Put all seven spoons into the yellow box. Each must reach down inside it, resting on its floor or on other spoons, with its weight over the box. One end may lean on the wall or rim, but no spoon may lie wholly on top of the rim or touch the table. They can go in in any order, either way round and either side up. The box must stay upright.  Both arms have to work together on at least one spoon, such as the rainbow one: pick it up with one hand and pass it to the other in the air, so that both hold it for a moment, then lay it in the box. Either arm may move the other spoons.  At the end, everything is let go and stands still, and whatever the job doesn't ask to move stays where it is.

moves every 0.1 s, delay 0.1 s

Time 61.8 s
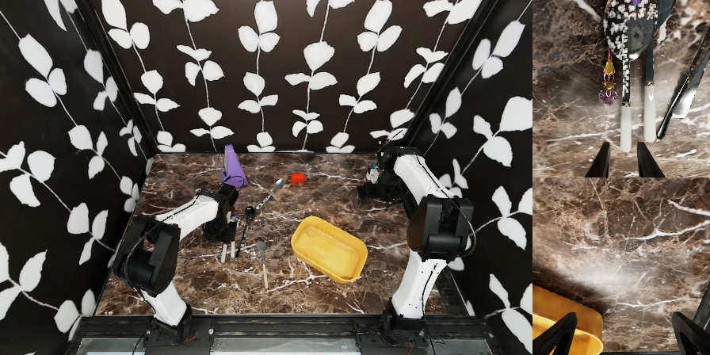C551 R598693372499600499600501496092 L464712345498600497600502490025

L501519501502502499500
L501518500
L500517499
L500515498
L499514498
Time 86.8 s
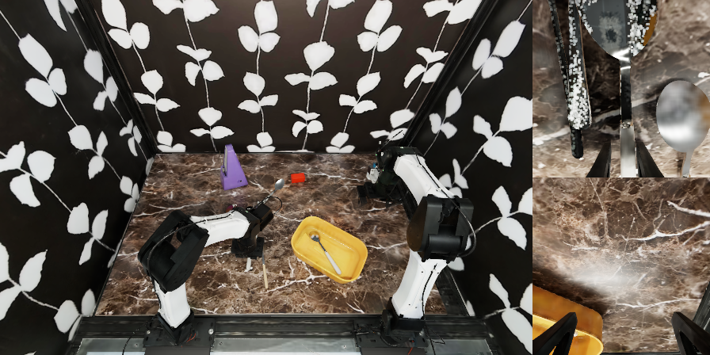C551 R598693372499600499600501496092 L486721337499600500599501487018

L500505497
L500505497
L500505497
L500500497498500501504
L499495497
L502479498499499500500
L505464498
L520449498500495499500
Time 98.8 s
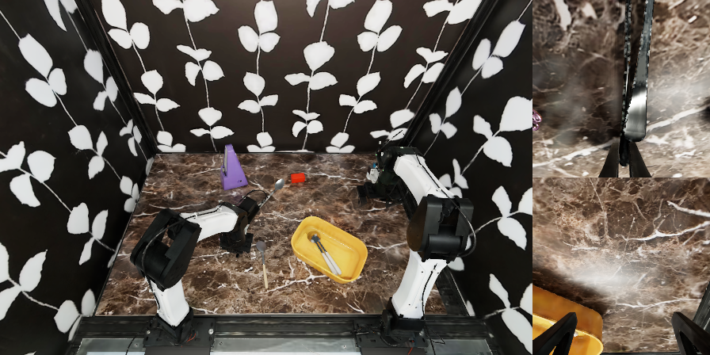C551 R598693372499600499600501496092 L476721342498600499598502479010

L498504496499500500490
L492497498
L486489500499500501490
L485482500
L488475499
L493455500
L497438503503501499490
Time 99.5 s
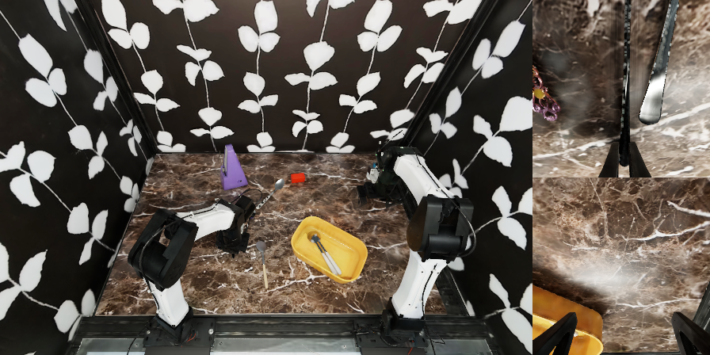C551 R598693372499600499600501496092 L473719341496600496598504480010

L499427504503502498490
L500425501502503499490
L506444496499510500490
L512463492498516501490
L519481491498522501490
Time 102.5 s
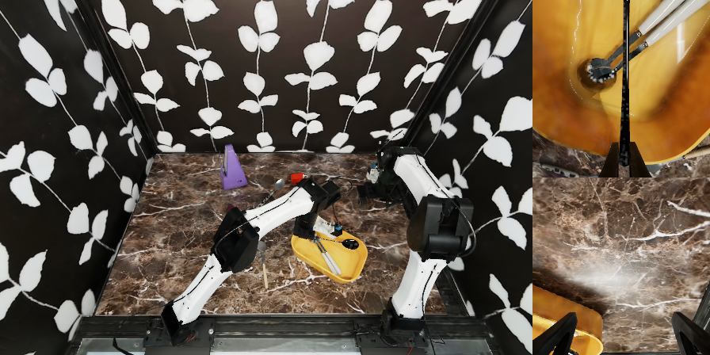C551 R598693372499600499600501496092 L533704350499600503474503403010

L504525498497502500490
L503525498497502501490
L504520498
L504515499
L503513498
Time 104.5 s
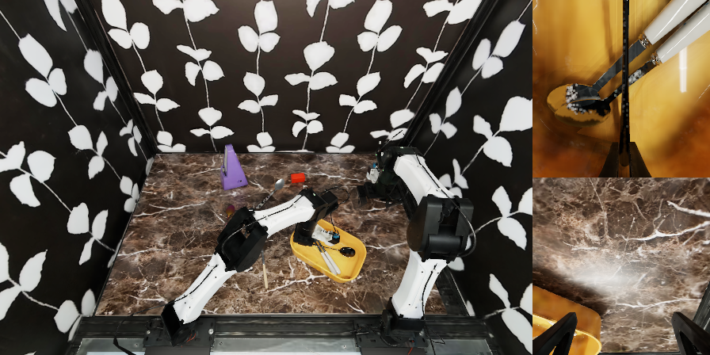C551 R598693372499600499600501496092 L534717350498600501472501404010

hold
L500499500499500500514
L500499500500500500514
L500499500500500500512
hold
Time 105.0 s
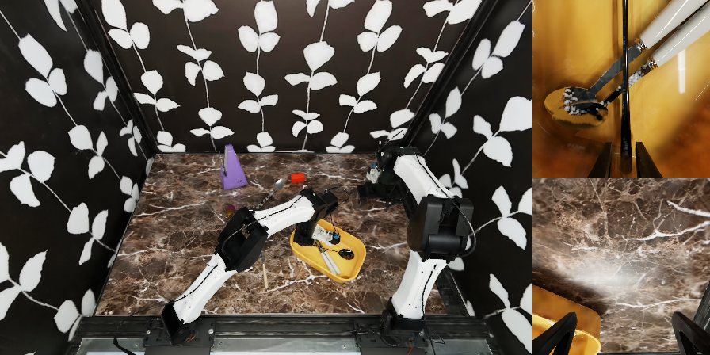C551 R598693372499600499600501496092 L534717350499600500471500404022

hold
hold
L499491501
L499483501
L500462501502500499500
L501444501503500497500
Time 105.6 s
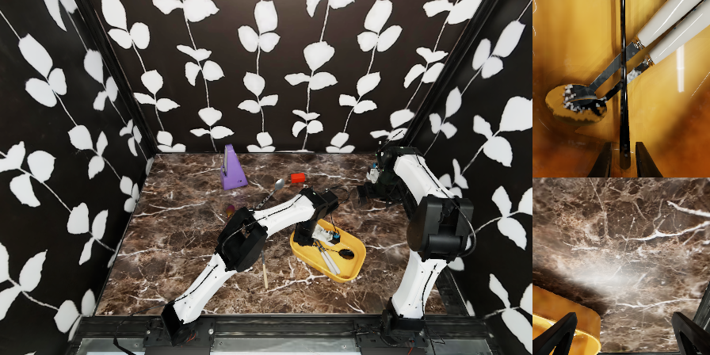C551 R598693372499600499600501496092 L534715349498600500471499404023

L497437502505497495500
L492434500506495493500
L482446501504488494500
L477455504503482494500
L472470505501476496505
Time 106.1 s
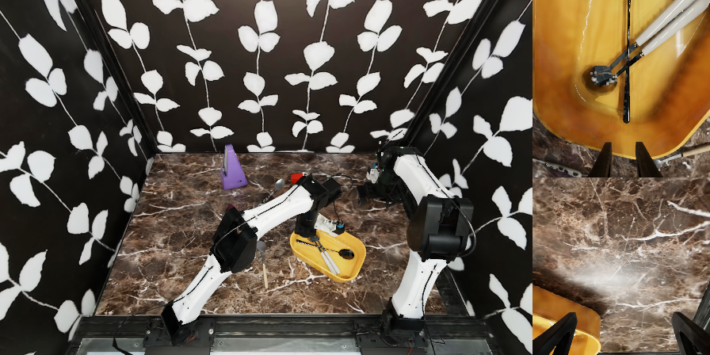C551 R598693372499600499600501496092 L534699350503600504475504403023

L469483508500472498505
L470487509500471498500
L473485509501470496500
L475482510502470495500
L476480511503470495500
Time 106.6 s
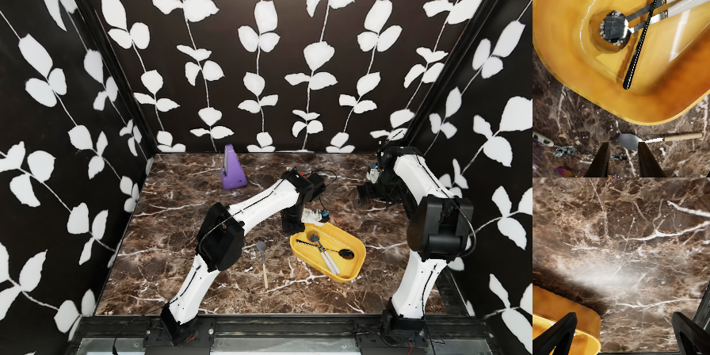C551 R598693372499600499600501496092 L521698351499600500507500400027

L476481512503470495505
L476483511503470495505
L474484510502469496505
L474484510503469496500
L475484510503470496500
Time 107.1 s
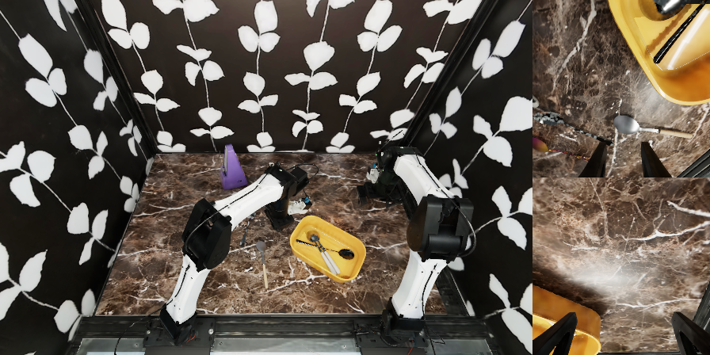C551 R598693372499600499600501496092 L509696354498600499541500409033

L474484509503470497500
L474484510503470497500
L474485510503470497500
L473486509503470498506
L473486509504470498506
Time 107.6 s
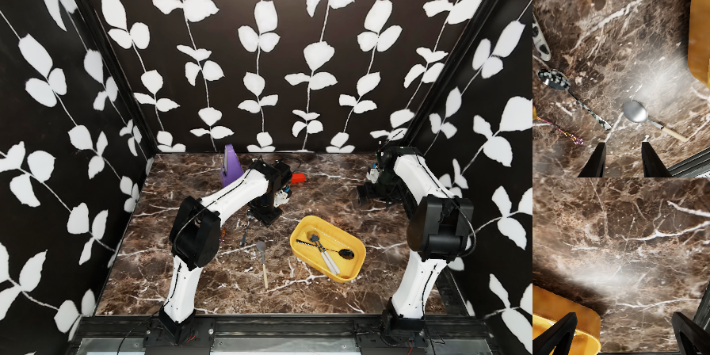C551 R598693372499600499600501496092 L498696357497600496570499429035

L473486509504470498505
L472485509504470499500
L473487509504470499500
L473490508504471499500
L477505506504476500500
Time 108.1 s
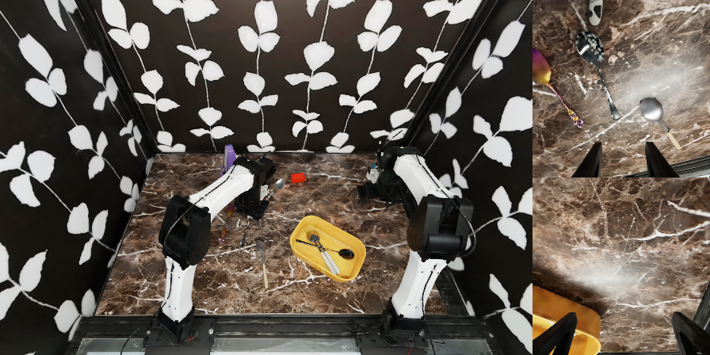C551 R598693372499600499600501496092 L488696360497600495590501457041

L481518507505480500500
L489515507506486499500
L495519509507491498500
L498522512508493497500
L498525511507495498500
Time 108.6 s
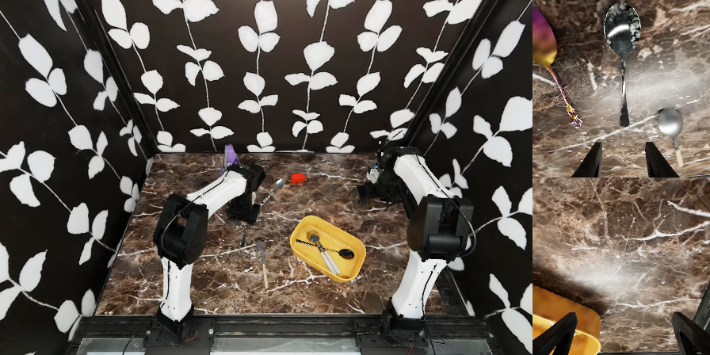C551 R598693372499600499600501496092 L482705359496600492597502474041

L499524511507495498500
L501522512506496498500
L500522510505497499500
L499521509504497500500
L498517507503497500500
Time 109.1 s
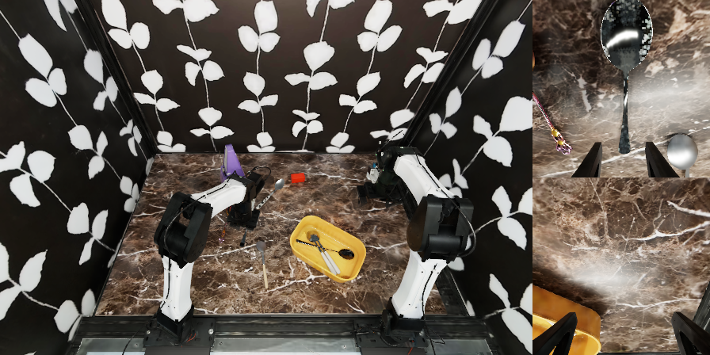C551 R598693372499600499600501496092 L482715360498600495597501477041

L498514507503497500500
L497511506503498500500
L497511505503498500500
L496508504502498500500
L497508504
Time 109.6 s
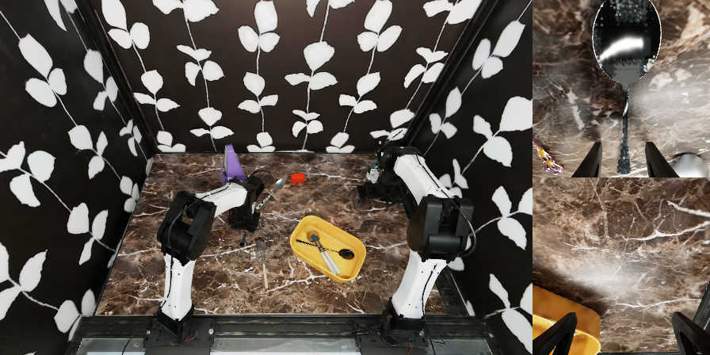C551 R598693372499600499600501496092 L482720360498600496597501477041

L498508503502499500500
L498508502
L498506501
L498506501
L498506501
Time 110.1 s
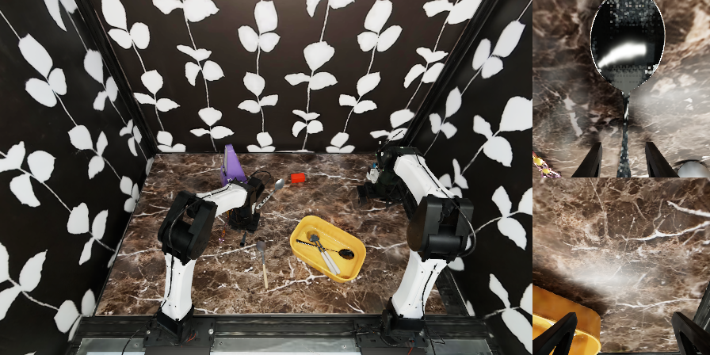C551 R598693372499600499600501496092 L482721361499600497597501477041

L497506501
L497506500
L497506500
L497506500
L497506500
L497506500501499501460
L497506500501499501460
L497506500501499501481
L497505500500499501494
L496505499500499501494
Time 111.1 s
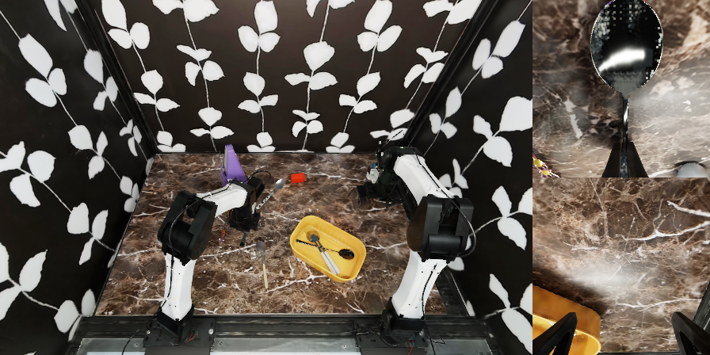C551 R598693372499600499600501496092 L482721361499600498597501477006

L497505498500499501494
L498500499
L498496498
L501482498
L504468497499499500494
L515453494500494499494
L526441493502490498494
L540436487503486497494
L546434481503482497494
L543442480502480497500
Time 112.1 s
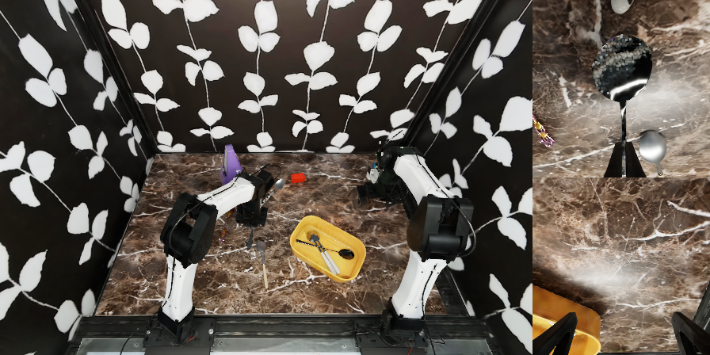C551 R598693372499600499600501496092 L492709359499600497599500484002

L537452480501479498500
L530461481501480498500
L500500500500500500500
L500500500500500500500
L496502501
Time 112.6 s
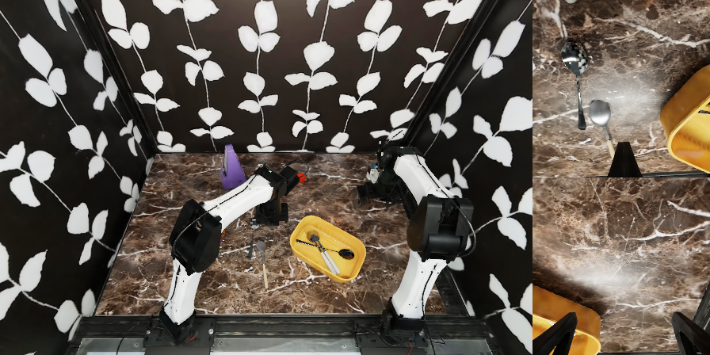C551 R598693372499600499600501496092 L506698353503600498600497496000

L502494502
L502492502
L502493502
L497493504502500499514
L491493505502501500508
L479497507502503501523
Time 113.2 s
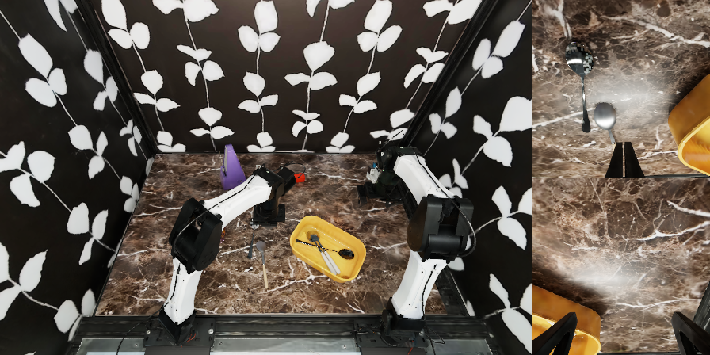C551 R598693372499600499600501496092 L504699354502600497600498496006

L471500508503505501516
L471500508503504501510
L476498509505504500521
L485495510507505499521
L487497508507505500511
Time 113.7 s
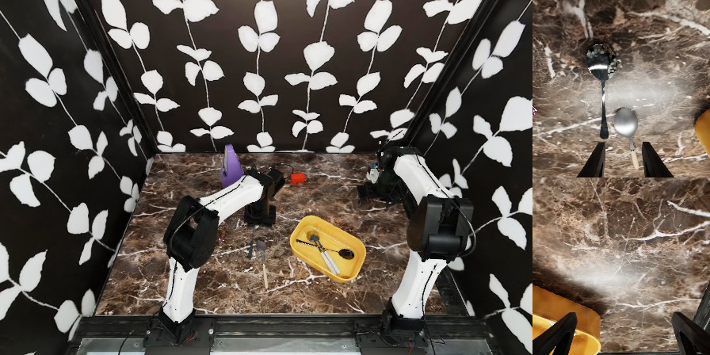C551 R598693372499600499600501496092 L496704355500600494600500493040

L487497509506504500500
L488496509506504500500
L490494509506503500500
L492494508506502500507
L493495507506502500507
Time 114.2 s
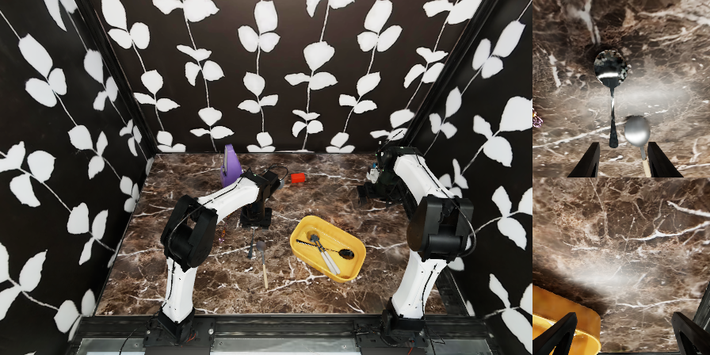C551 R598693372499600499600501496092 L493707356499600495599501489047

L493496506505502500500
L492496506505501500500
L493494507505501500500
L494492506505500500500
L495490506505500500500
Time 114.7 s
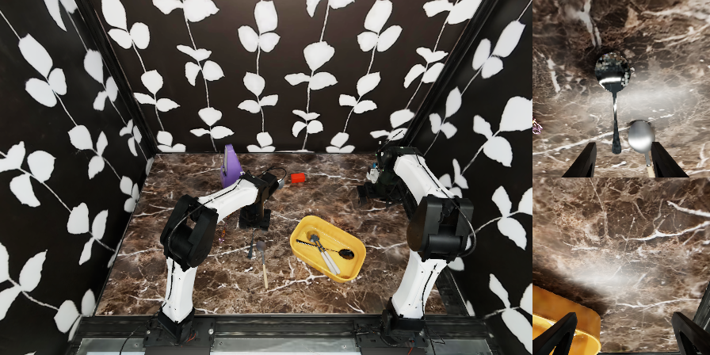C551 R598693372499600499600501496092 L492709356499600495599501487052

L495490505505500500500
L495490505505500500500
L494490504505500500500
L495490504504500500500
L497492504503500500500
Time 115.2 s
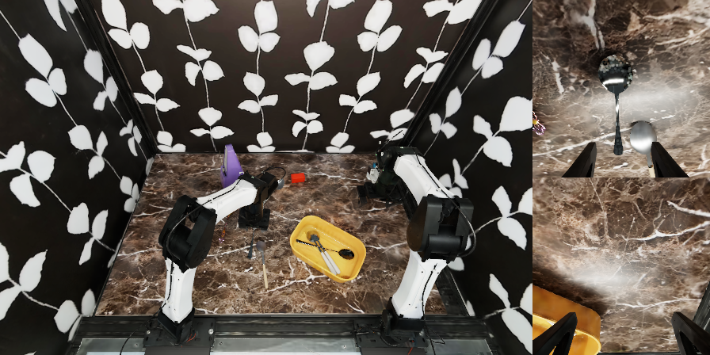C551 R598693372499600499600501496092 L491708357499600498599501487052

L499496502
hold
hold
hold
L499507501499501500492
L497513501498501500492
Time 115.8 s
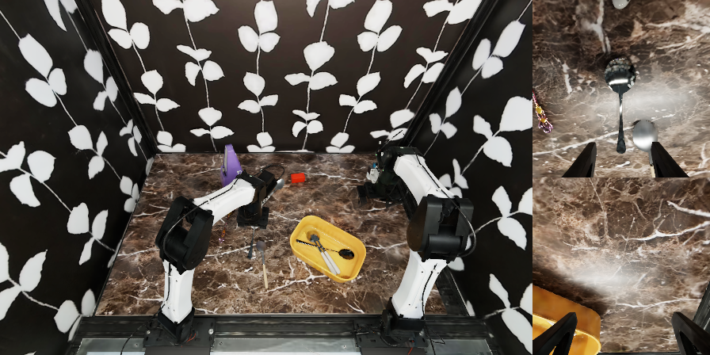C551 R598693372499600499600501496092 L490707358499600500599501487050

L496523501498501500491
L496530499497501500500
L498531498497501500500
L500530499497501500500
L501529500497500500500
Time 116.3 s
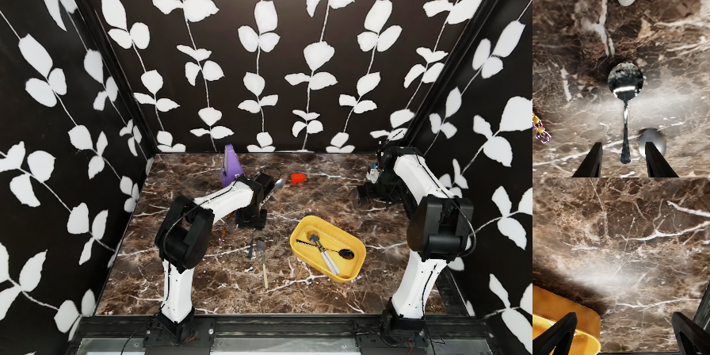C551 R598693372499600499600501496092 L489711358499600501599501486040

L501528499497500501500
L501526498496500501500
L500524497496500501500
L500521496496500501500
L500521495496500501500
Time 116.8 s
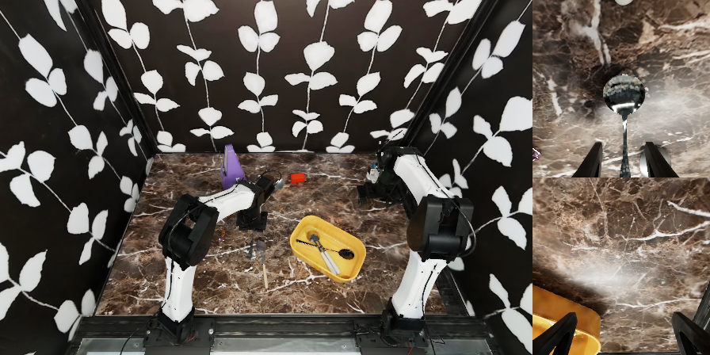C551 R598693372499600499600501496092 L489716359499600501599501485040

L500522494496500501500
L500523494496500501500
L500521493496500501500
L500518494496499501500
L500515494496499501500
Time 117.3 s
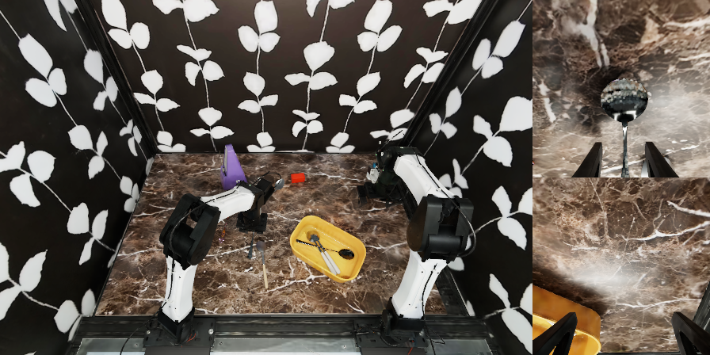C551 R598693372499600499600501496092 L489719359500600501599500485040

L500515494496500501500
L500515494496500501500
L500515494496500501500
L499513494496499501500
L500508495497500501500
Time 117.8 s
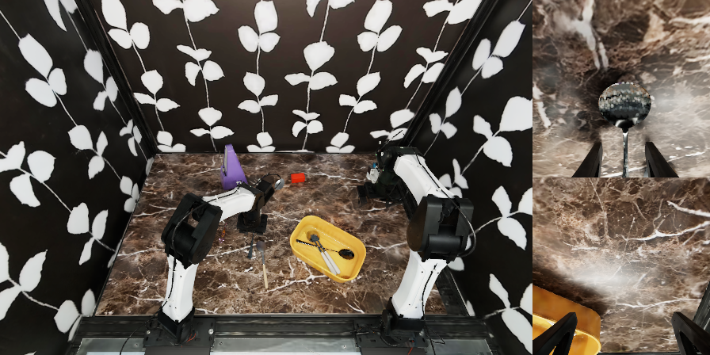C551 R598693372499600499600501496092 L489721359499600500599501485040

L501505496
L501504497
L500505497498500500460
L500505497498500500460
L499504497498500501483
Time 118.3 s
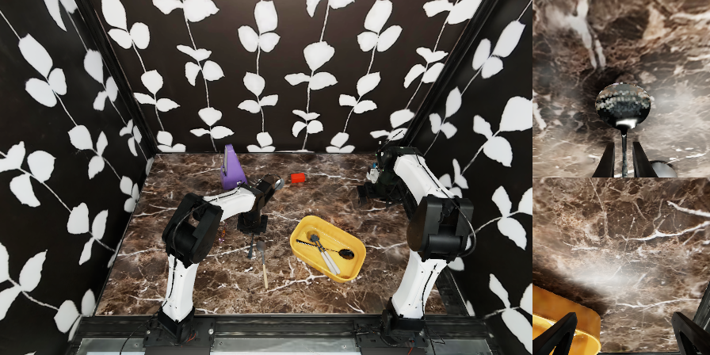C551 R598693372499600499600501496092 L489721359499600500599501485010

L500504496
L500504496
L500503496
L500499497
L500494498499500500497
L502480499499499500497
L504465499500498500497
L516448497501493499497
L526437495502487498497
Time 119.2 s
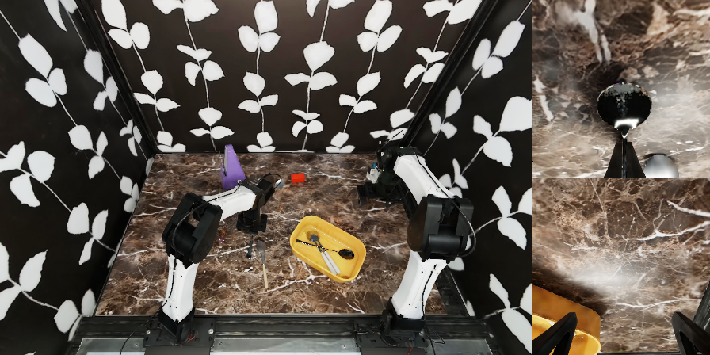C551 R598693372499600499600501496092 L489718358498600498599502487003

L537430488502481497497
L542428482502476497497
L539439480501475497497
L535451479499475497497
L529465479498476498497
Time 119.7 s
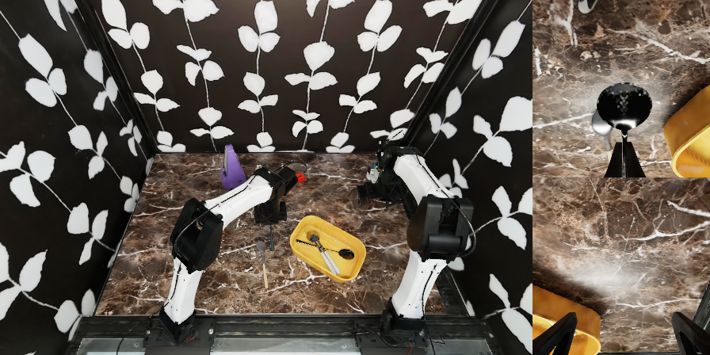C551 R598693372499600499600501496092 L507697356502600503600498506003

L530480480497477498497
L533491481497478498497
L538495481498479497497
L527495487499484497497
L528492489500484496497
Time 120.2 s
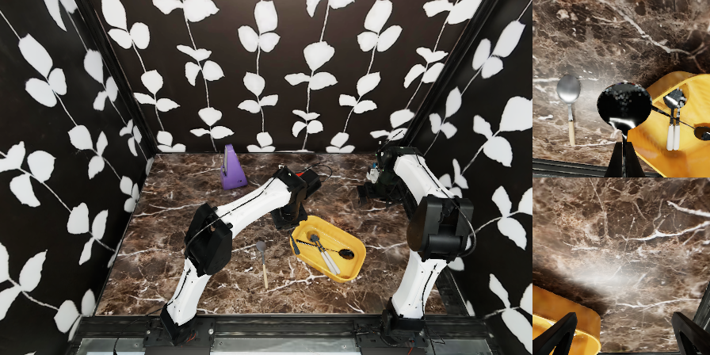C551 R598693372499600499600501496092 L521692348505600502596495529003

L532491489500482495497
L541492489501481494497
L531494490500485496497
L531497487499485497497
L531499488499482497497
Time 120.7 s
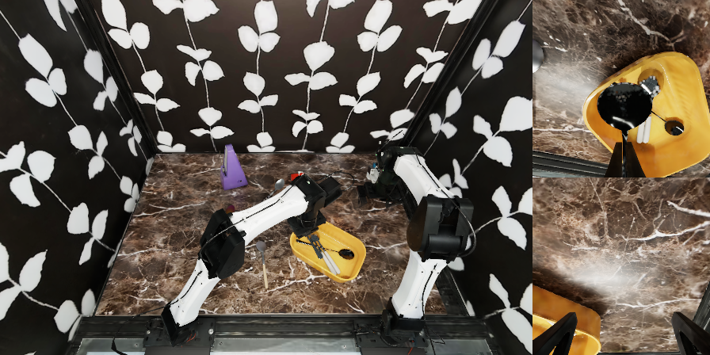C551 R598693372499600499600501496092 L535692343509599504589490544003

L533499489499481496497
L528512490498480498497
L524522489497479501497
L518524493496481502497
L513525497497484502497
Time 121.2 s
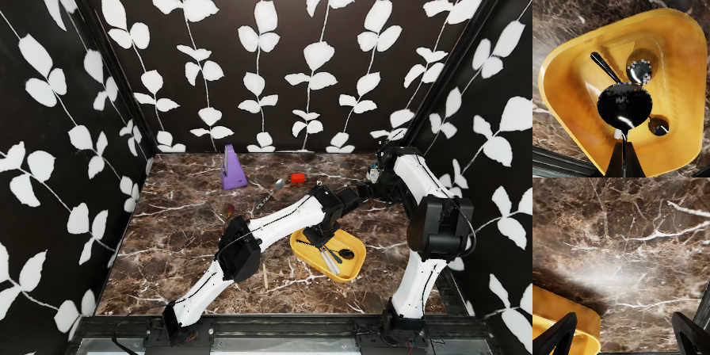C551 R598693372499600499600501496092 L547698339510599503578490562003

L507521499498487502497
L505516499499489501497
L505514500500492500497
L505514499500494501497
L503513498500495501497
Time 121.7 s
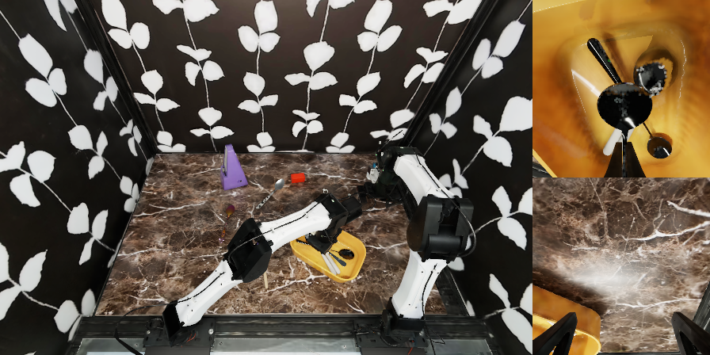C551 R598693372499600499600501496092 L549707338507600501568494573003

L503512498500496501497
L502509498
L502508499
L501510499
L501509499
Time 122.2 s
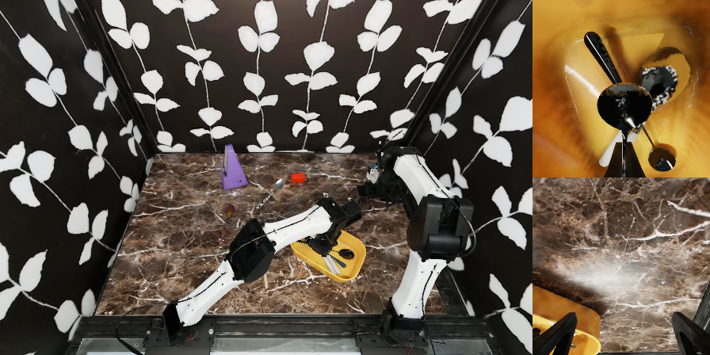C551 R598693372499600499600501496092 L550712338507600501566495575003

L500507499
L501504499
hold
hold
hold
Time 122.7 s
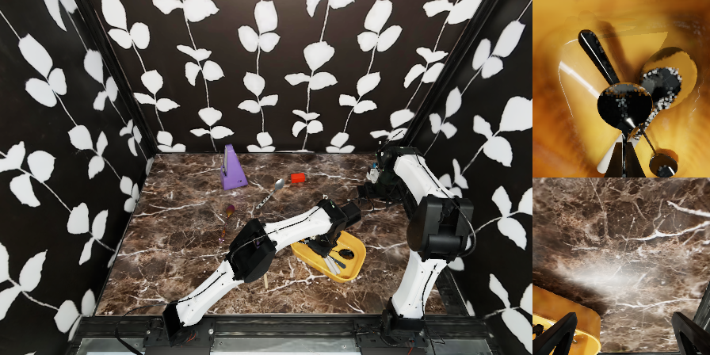C551 R598693372499600499600501496092 L550713338507600501566495575003

L500501498
hold
hold
hold
L498499501
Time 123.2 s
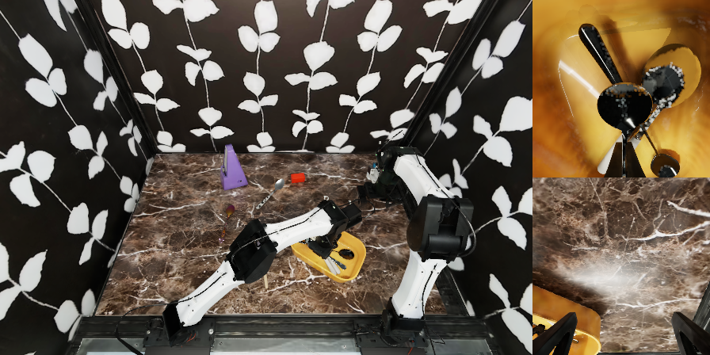C551 R598693372499600499600501496092 L551714338506600501566495575003

hold
hold
hold
hold
L499499500500499501521
L499499500500499501521
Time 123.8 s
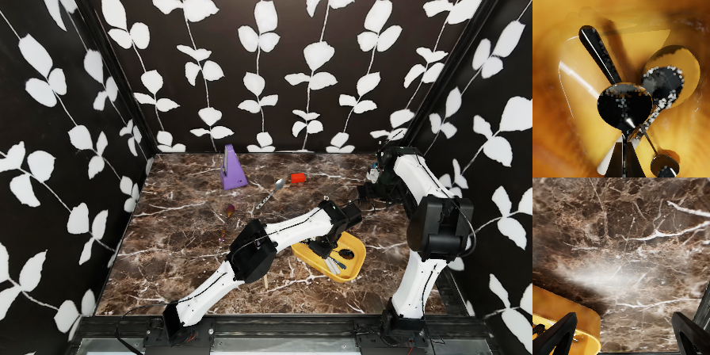C551 R598693372499600499600501496092 L551714338506600502565495575006

L499499500500500500515
hold
hold
hold
L501491501
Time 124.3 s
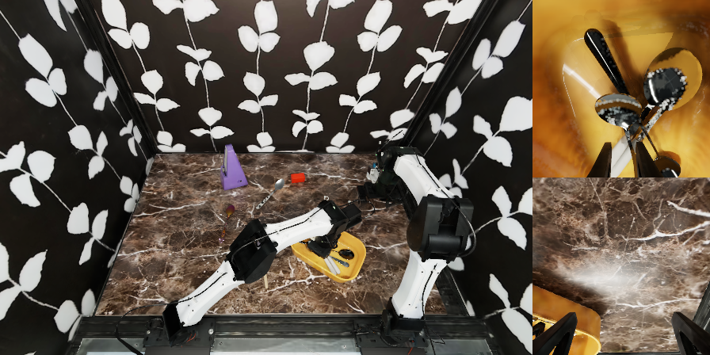C551 R598693372499600499600501496092 L550714338505600502565495576023

L501484501
L498471505502503498500
L494462509502507497500
L483463517503514499500
L477461525505519499500
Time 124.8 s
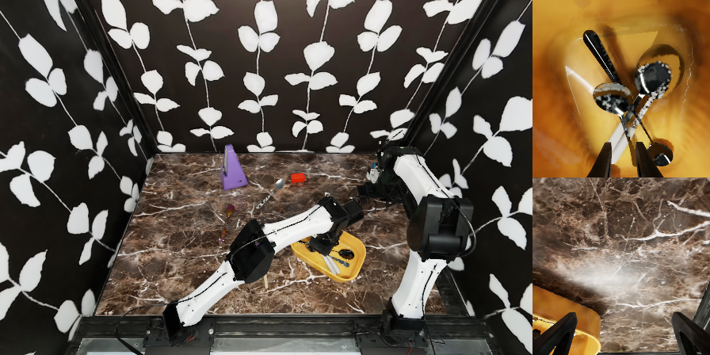C551 R598693372499600499600501496092 L550709338506600502568494573023

L471460533506523498506
L470457536508526497506
L479463525507521497500
L479469522507523499500
L478474523506525500500
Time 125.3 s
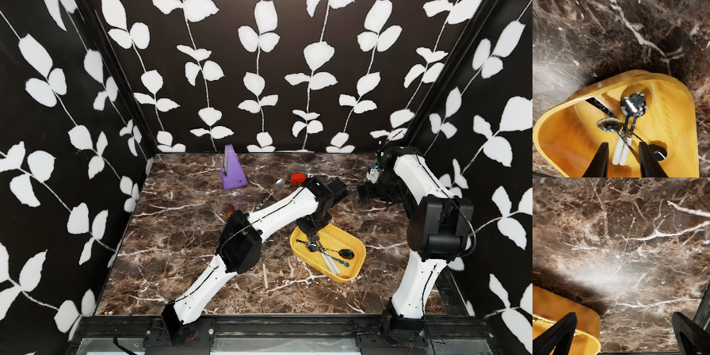C551 R598693372499600499600501496092 L541701351508600505582491556028

L473477529507528500505
L469476535507529500505
L477476527507522499500
L479478527507523499500
L479479527508525499500
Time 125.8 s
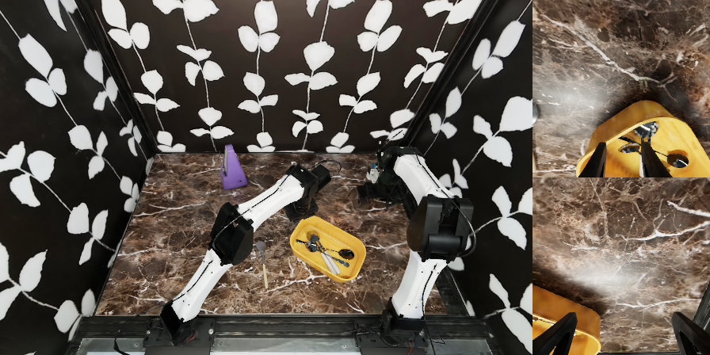C551 R598693372499600499600501496092 L530699362506600506595492532033

L486479520507521498500
L482479525508521498505
L478479531508523499505
L484480525508519498500
L482480529508521498500
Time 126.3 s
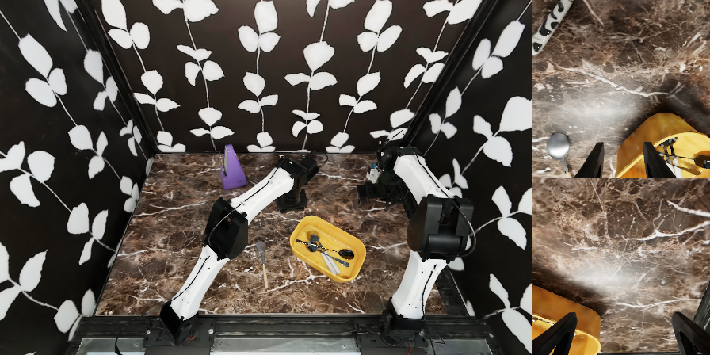C551 R598693372499600499600501496092 L522699370505600508600494507037

L481481532509524499500
L487481526508520498500
L484489529508521499506
L482500529506523501506
L481510532506527502505
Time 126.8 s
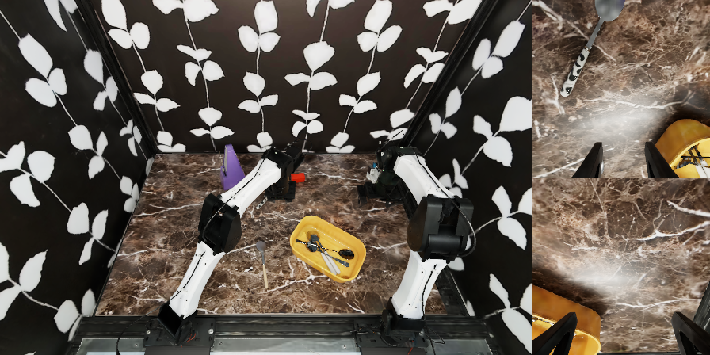C551 R598693372499600499600501496092 L514696380506599511599495484041

L480519534505529503500
L488518527504522502500
L489519526504522501500
L489518528505524501500
L493512526506521499500
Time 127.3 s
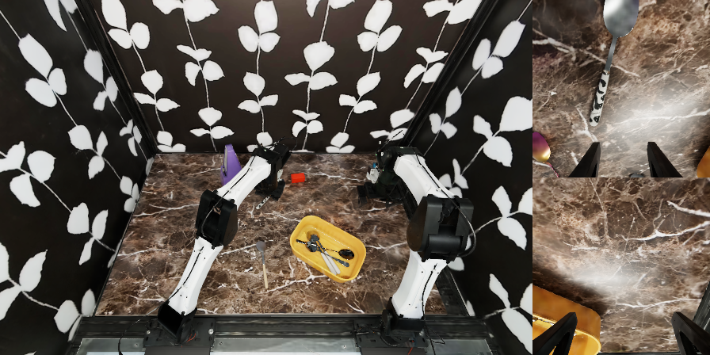C551 R598693372499600499600501496092 L505704388504599510591501459044

L489518527505519500505
L490520527505519500505
L494517521504515499500
L498520516504511498500
L502519512504508498500
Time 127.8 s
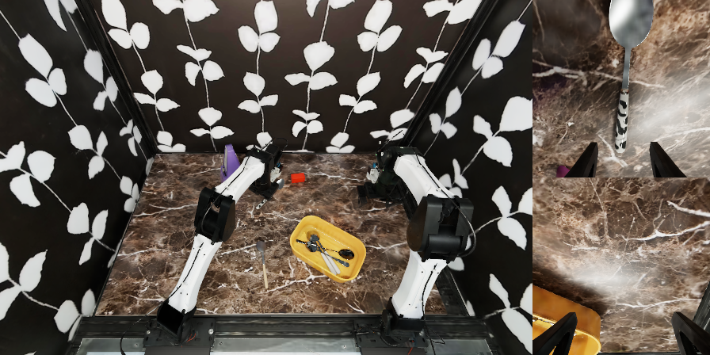C551 R598693372499600499600501496092 L500711395503599511581504441049

L504518509503506497500
L505513510504504497500
L505512510504502496500
L504513508503502497500
L503512508502501497500
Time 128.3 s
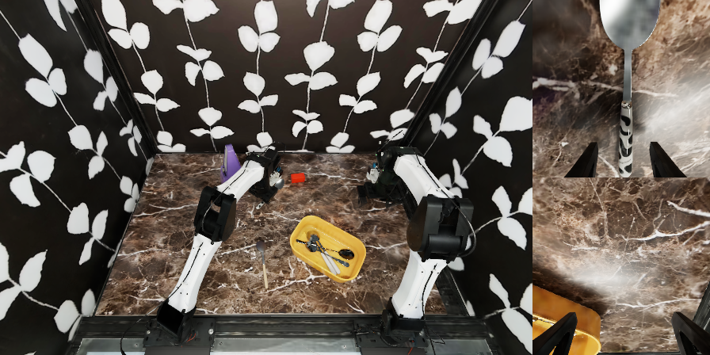C551 R598693372499600499600501496092 L499718396503599512578505437049

L504509508503501497500
L504511507502501497500
L504513505502501497500
L505511504502500497500
L504509504
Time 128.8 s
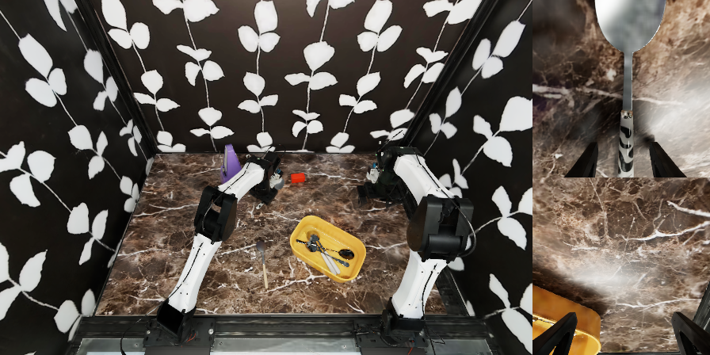C551 R598693372499600499600501496092 L500721397504599513578505437049

L504508504
L504508504
L504508504
L504508504
L504508504
L504508504
L504508504
L504508504501501498460
L504508504501501498460
